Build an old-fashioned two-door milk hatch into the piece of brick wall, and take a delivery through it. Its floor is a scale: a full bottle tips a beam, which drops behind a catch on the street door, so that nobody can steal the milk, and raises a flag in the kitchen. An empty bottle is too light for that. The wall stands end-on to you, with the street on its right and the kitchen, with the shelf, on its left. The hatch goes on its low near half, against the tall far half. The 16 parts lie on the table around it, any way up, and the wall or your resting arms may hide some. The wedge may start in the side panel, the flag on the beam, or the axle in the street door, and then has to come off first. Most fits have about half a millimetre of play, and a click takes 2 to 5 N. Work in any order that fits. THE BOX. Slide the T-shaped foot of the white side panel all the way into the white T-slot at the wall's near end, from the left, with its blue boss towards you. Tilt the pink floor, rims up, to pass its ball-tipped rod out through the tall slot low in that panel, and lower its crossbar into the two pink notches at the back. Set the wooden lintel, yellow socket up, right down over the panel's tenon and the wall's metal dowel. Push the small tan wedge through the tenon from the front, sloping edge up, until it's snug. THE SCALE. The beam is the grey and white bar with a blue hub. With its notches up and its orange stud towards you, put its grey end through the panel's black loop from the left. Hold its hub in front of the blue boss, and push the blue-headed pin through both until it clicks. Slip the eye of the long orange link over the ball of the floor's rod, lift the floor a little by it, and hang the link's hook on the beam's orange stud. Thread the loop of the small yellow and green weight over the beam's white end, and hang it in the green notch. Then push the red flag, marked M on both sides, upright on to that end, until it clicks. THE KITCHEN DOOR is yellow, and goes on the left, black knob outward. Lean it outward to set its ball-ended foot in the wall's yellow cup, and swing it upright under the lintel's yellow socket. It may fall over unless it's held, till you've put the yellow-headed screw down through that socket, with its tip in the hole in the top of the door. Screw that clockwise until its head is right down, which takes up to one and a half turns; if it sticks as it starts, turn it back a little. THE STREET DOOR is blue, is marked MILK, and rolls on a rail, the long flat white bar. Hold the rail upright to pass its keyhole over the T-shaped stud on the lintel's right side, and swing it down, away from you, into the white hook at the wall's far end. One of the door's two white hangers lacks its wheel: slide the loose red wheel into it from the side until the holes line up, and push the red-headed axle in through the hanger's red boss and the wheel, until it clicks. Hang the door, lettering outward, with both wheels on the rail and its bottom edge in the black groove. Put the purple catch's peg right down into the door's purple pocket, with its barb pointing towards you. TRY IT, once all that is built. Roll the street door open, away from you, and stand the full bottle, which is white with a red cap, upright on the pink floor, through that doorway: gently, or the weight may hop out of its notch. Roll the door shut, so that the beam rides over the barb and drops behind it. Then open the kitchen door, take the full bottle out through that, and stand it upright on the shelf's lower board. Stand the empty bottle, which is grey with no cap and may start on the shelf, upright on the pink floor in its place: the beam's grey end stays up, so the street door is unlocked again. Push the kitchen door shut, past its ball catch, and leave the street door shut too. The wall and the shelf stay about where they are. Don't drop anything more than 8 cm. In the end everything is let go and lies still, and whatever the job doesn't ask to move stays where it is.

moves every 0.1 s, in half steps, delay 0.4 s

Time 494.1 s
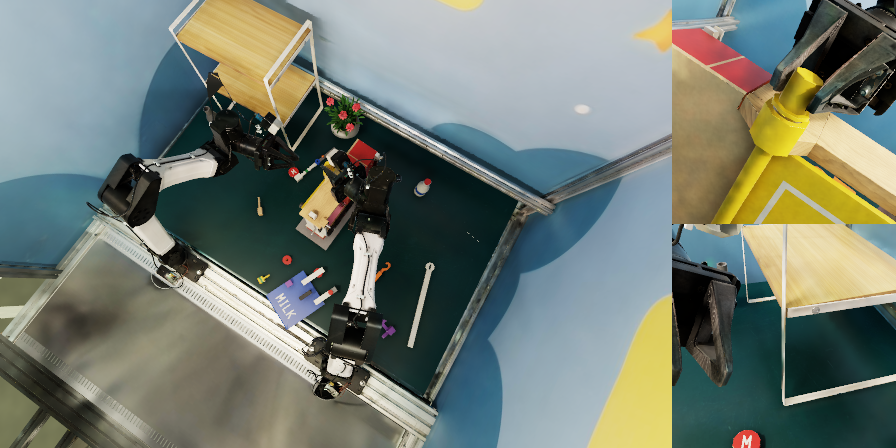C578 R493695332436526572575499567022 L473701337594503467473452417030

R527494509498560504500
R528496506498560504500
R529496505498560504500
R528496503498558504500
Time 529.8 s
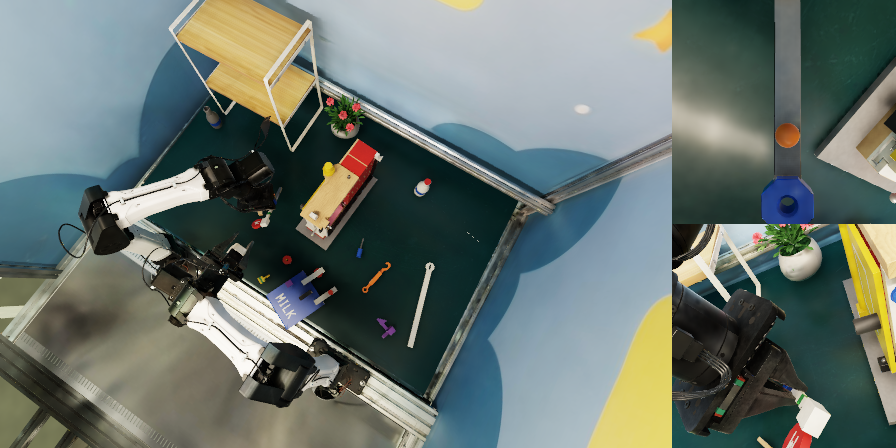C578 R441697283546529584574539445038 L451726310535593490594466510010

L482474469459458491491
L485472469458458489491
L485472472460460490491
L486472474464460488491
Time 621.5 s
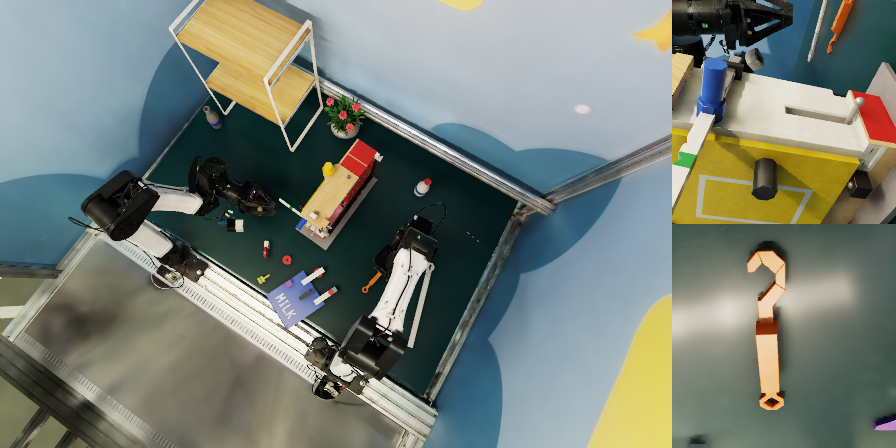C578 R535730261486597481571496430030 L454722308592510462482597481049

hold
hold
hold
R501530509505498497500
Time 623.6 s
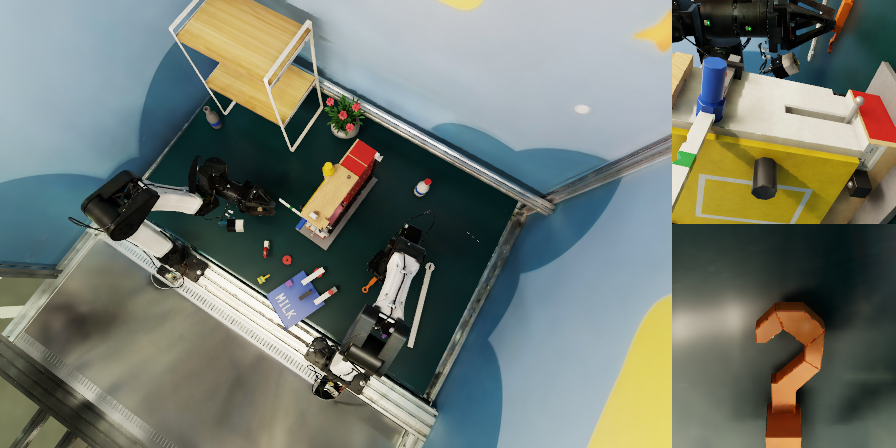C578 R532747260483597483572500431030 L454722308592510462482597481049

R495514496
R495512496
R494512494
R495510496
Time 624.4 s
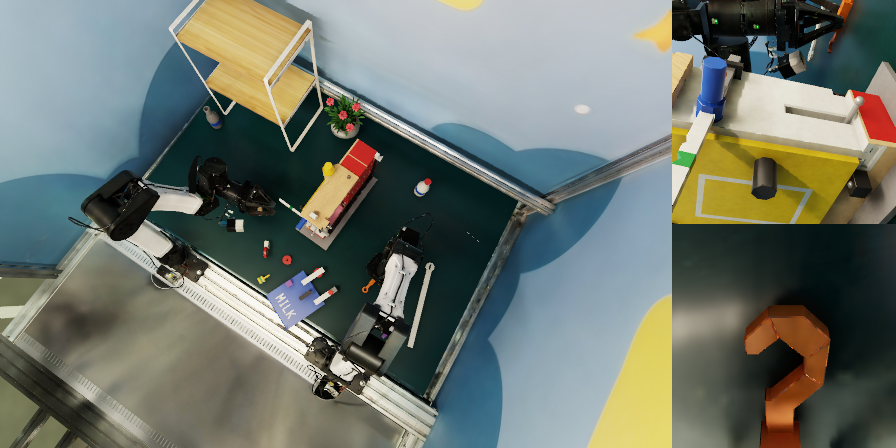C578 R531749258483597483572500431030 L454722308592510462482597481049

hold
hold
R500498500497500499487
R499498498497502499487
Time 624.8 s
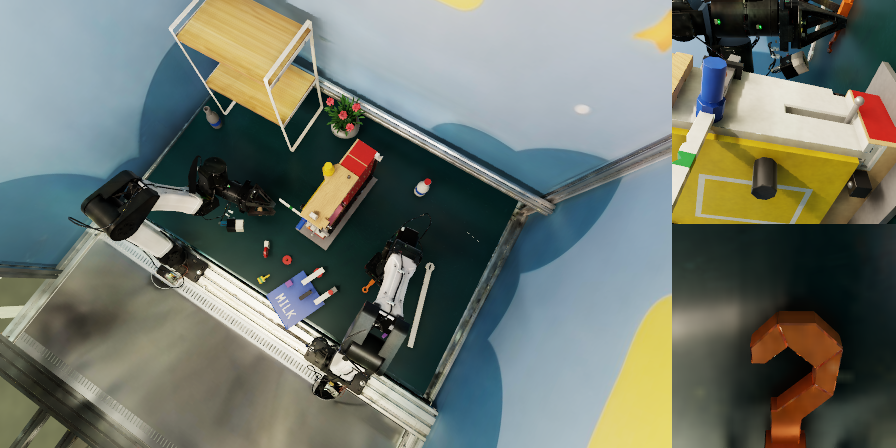C578 R531750258483597482573500432030 L454722308592510462482597481049

R499498498497500499475
R501498497497502499482
R502498499497502499489
R502498499497502499489
R502498499497502499489
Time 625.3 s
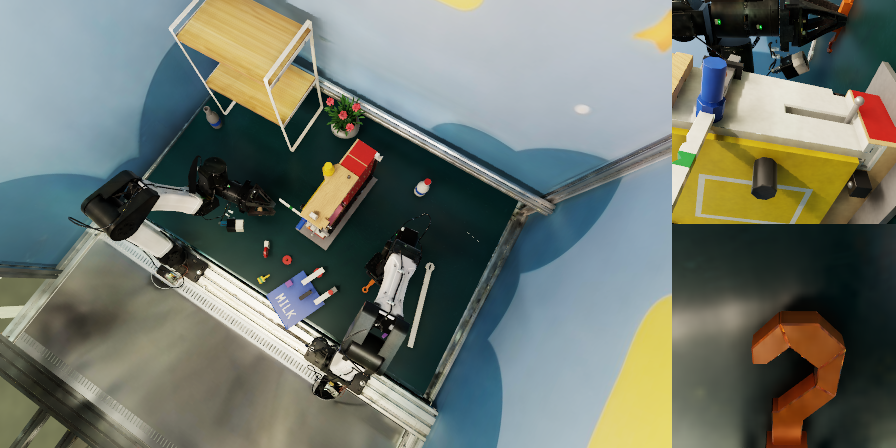C578 R531750258483597482573500432015 L454722308592510462482597481050

hold
hold
hold
hold
hold
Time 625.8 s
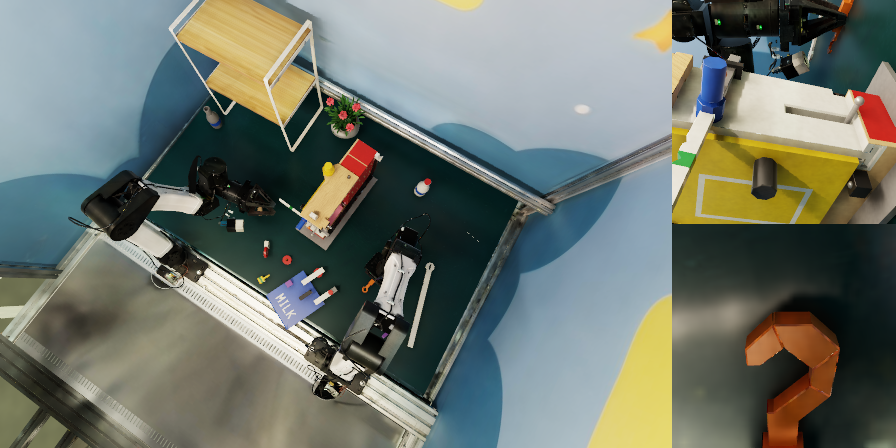C578 R531750258483597482573500432011 L454722308592510462482597481050

hold
hold
R497466499502500499490
R492432495502502496490
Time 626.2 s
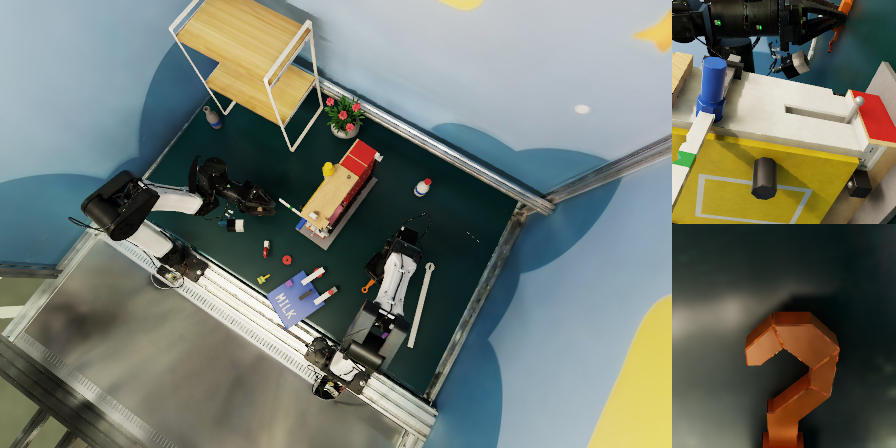C578 R531750258482597481572500431011 L454722308592510462482597481050

R483406511516504485490
R476390525531504474490
R468390535541504464490
R465402534543504463490
R464428530543506463490
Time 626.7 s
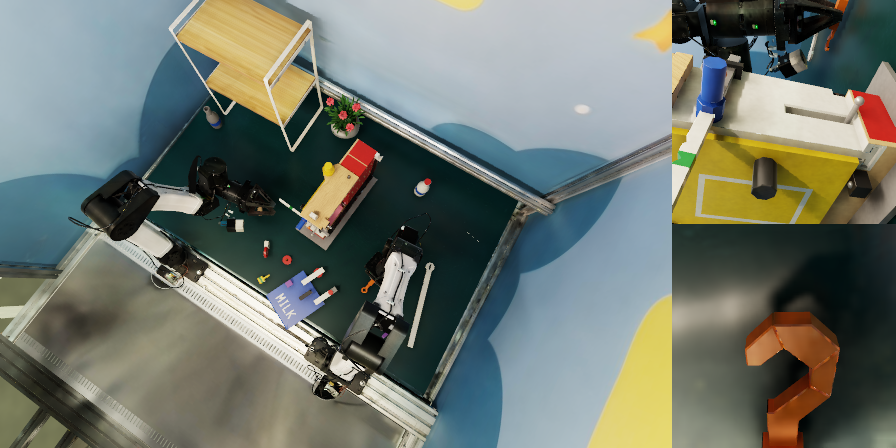C578 R530747258482596480572499431011 L454722308592510462482597481050

R467446530545508462490
R468460532546510461490
R468464535551510461490
R467468538555510460490
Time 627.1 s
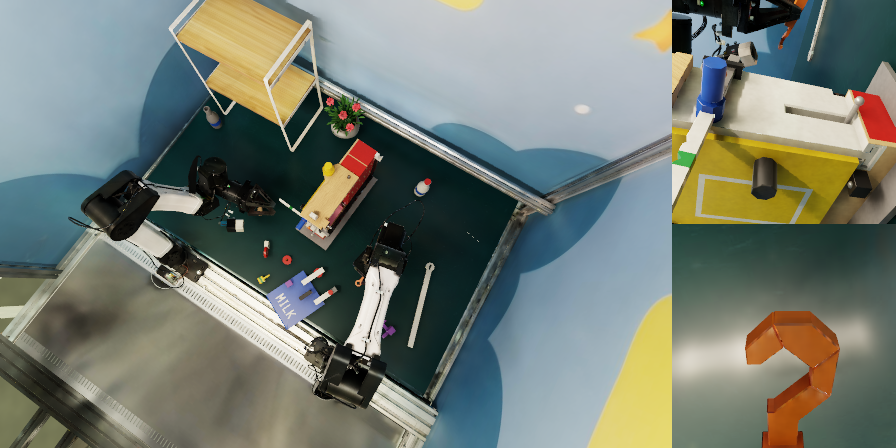C578 R523730263498600499573501432011 L454722308592510462482597481050

R465470539559512458490
R464470540561512459490
R464470540564514459490
R463468538567514460490
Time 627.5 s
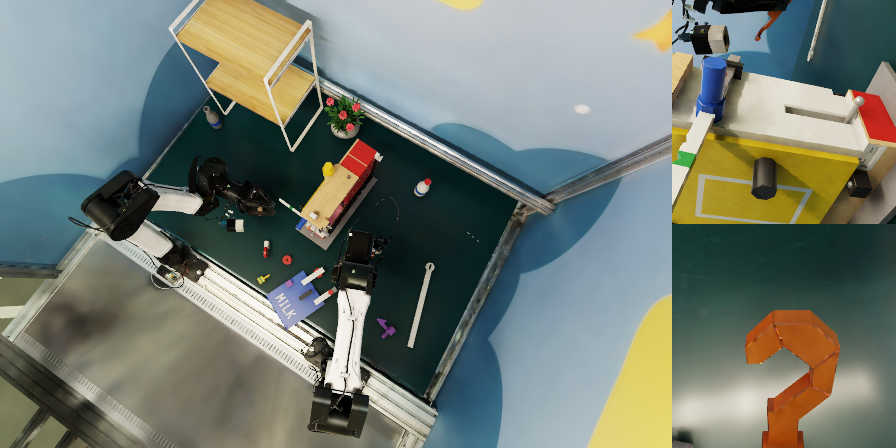C578 R514725264514598516574500433011 L454722308592510462482597481050

R461466539568514462490
R458464538571514462490
R455460538573514466490
R452462540573514466490
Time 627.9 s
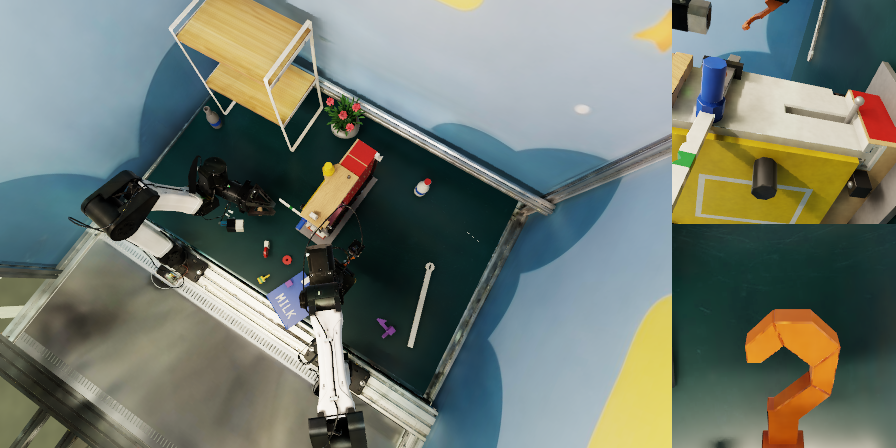C578 R505725265529590533576499436011 L454722308592510462482597481050

R450466541571512467490
R450472548571510467490
R451472553572508468490
R461474558567506474490
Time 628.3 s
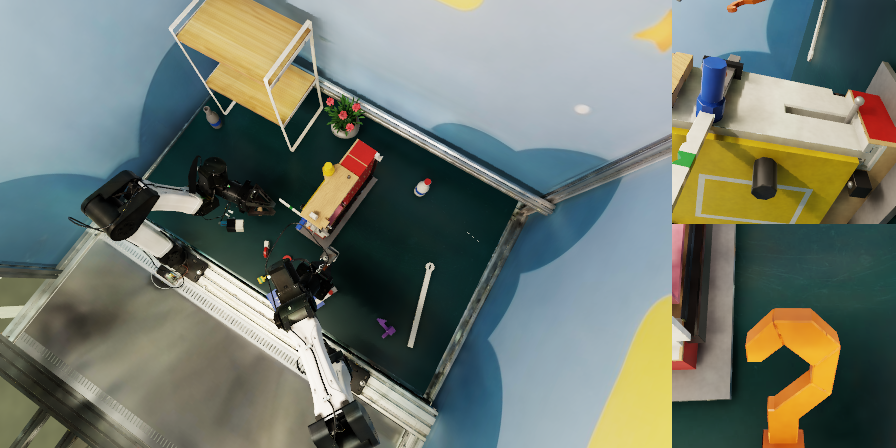C578 R492725268544569557579500439011 L454722308592510462482597481050

R468476558562506478490
R485472555553506483490
R492472548545506485490
R499472539539506490490
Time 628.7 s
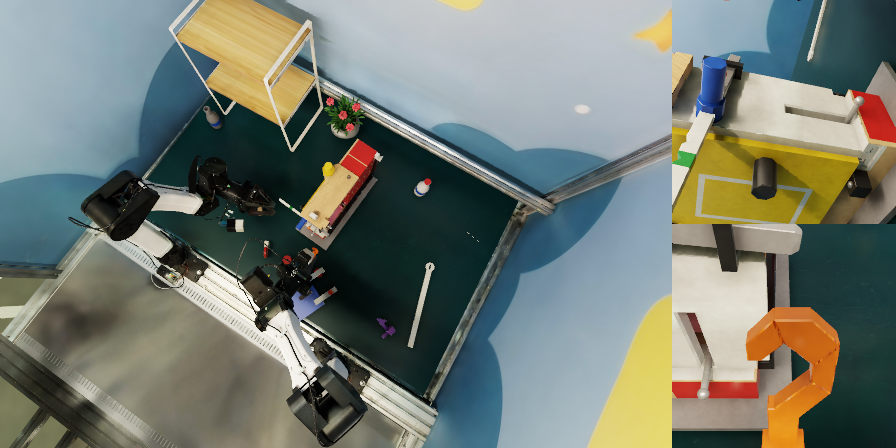C578 R482727274553545572581499441011 L454722308592510462482597481050

R503472534534506490490
R504476528530506491490
R509480522526508493490
R511476514524508497490
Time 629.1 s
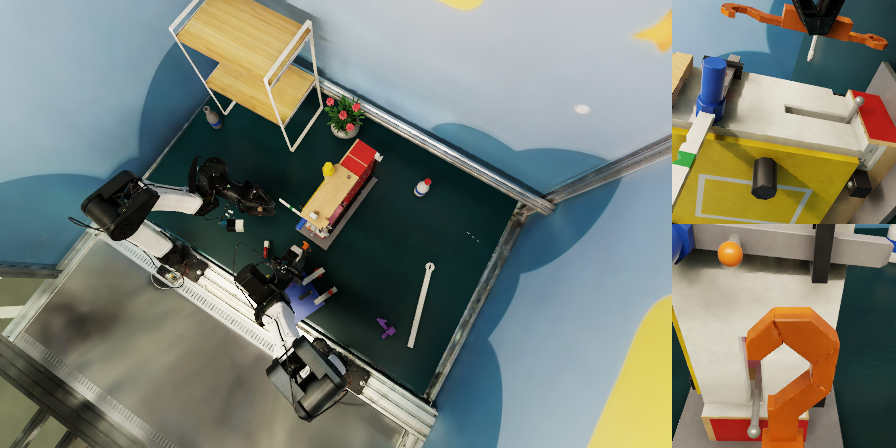C578 R478729282555526579582500443011 L454722308592510462482597481050

R514476510521508499490
R516480506518508498490
R518486503513508499490
R519492500511508498490
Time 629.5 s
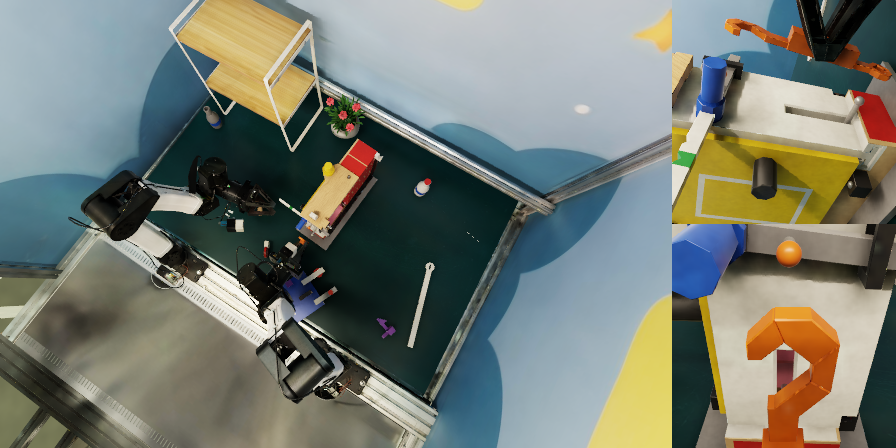C578 R476730286555517582583499444011 L454722308592510462482597481050

R519494500511508498490
R519492500511508498490
R518490498509508499490
R518484495510508501490
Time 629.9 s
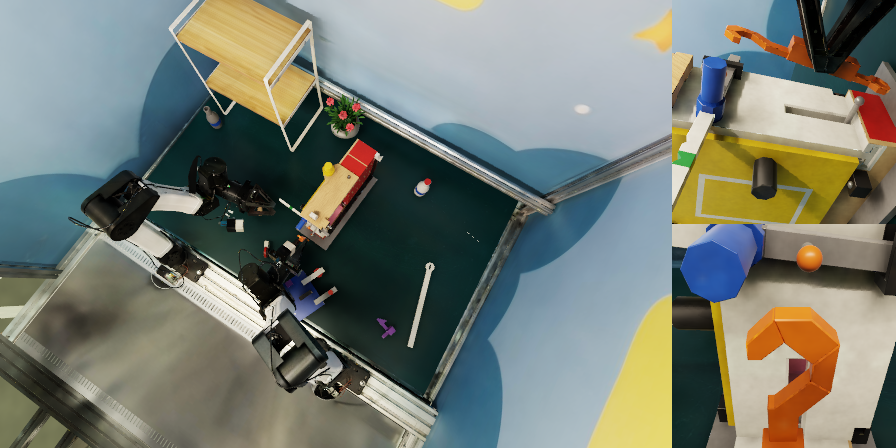C578 R476731288556512582583499444011 L454722308592510462482597481050

R518482495509508504490
R518482495509506504490
R518484495509506504490
R514484496509506504490
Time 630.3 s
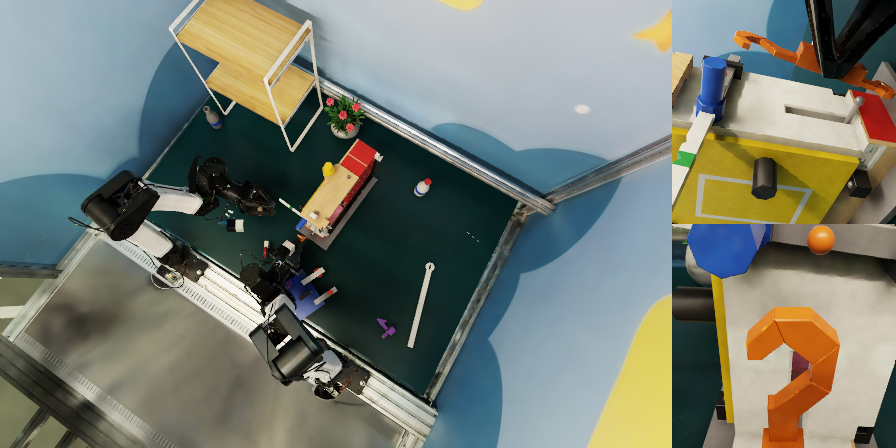C578 R476732288556510582583497444011 L454722308592510462482597481050

R506484498508504505490
R503488501505502504490
R500492500
R500492500
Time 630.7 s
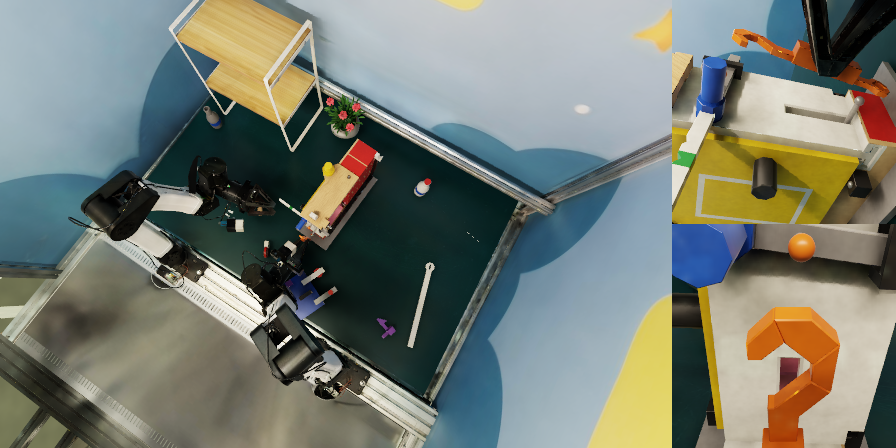C578 R477732288558509581582497442011 L454722308592510462482597481050

R500492500
R500494500
hold
hold
R500504500
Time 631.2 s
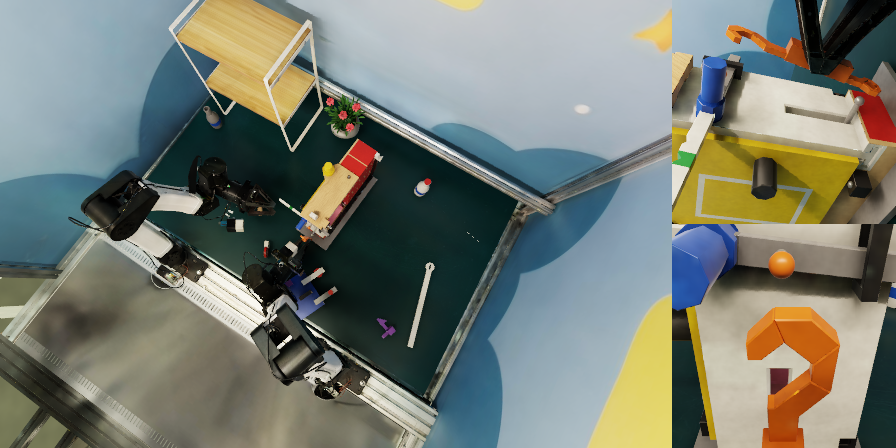C578 R478731288559508581581499441011 L454722308592510462482597481050

R500504500
R500504500
hold
hold
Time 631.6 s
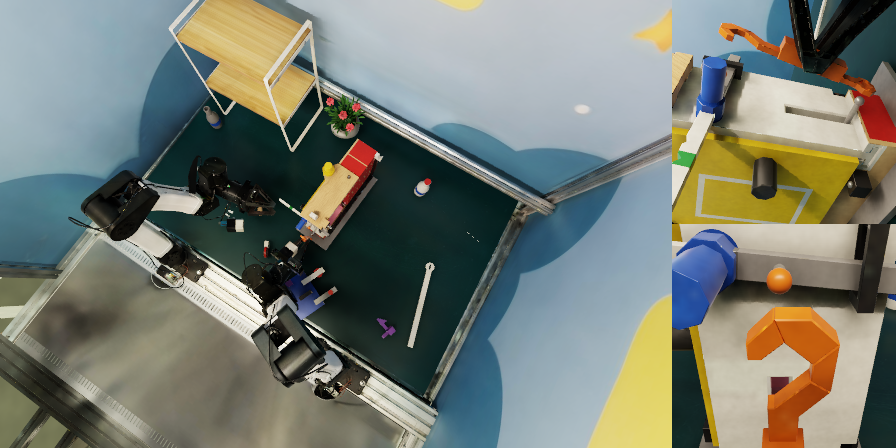C578 R478729288559507581581501441011 L454722308592510462482597481050

R502502506502502499490
R504502510
R502502511
R500506507
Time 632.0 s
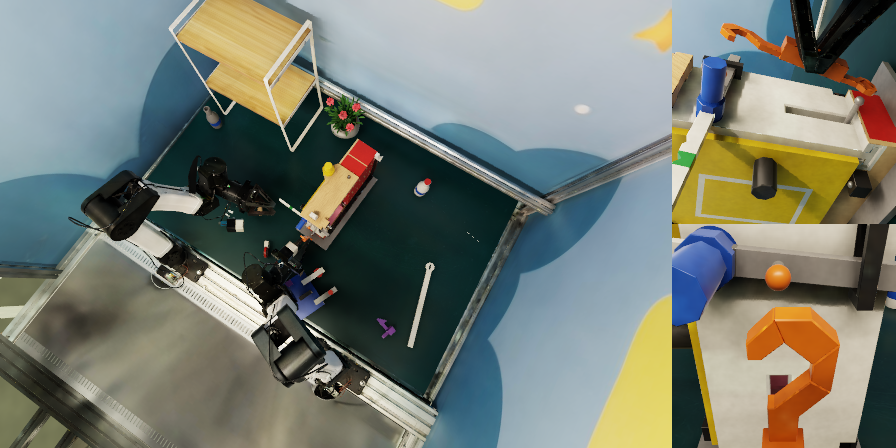C578 R478730288559508581581500441011 L454722308592510462482597481050

R494508506
R494508506
R494508506
R494510506
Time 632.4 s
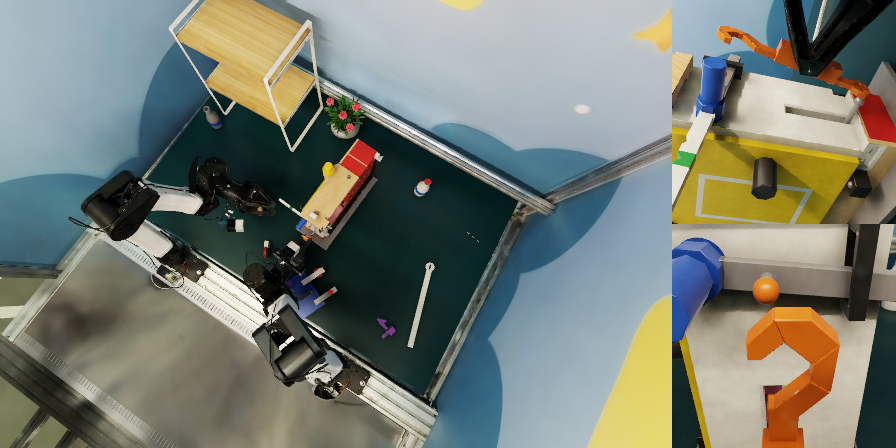C578 R479729288560507580580502440011 L454722308592510462482597481050

R494506506
R495500503
R495496503
R497498502
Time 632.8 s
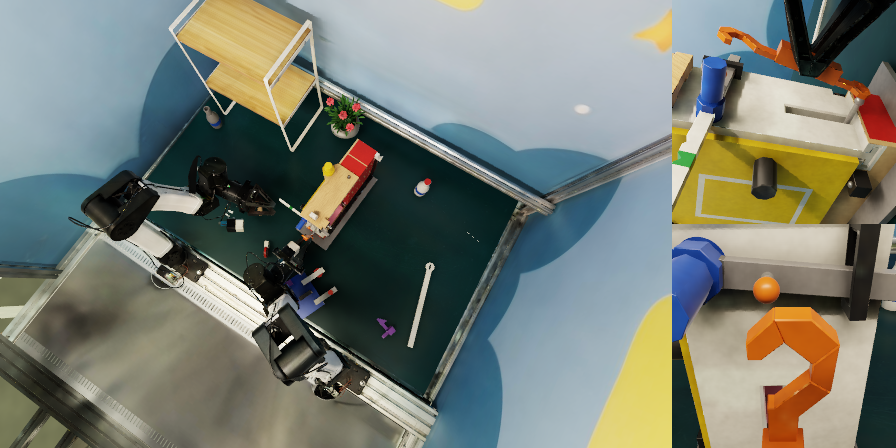C578 R479729288560507580580502440011 L454722308592510462482597481050

hold
hold
hold
hold
